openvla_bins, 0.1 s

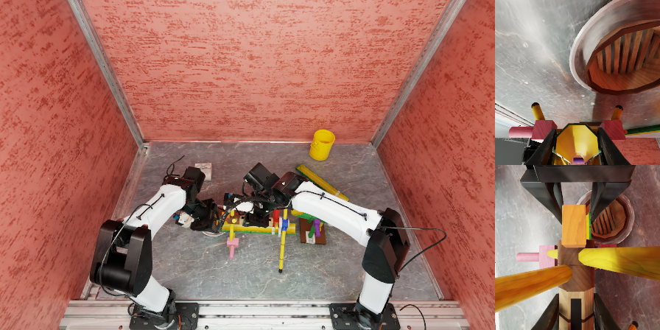R -3 177 794, -47 54 70, 9 -76 64, 28. L -106 208 843, 47 60 64, 9 -76 65, 40. Camera 883, 1 -63 -77

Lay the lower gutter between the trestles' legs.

128 128 128 128 128 128 0 130 128 128 128 128 128 0
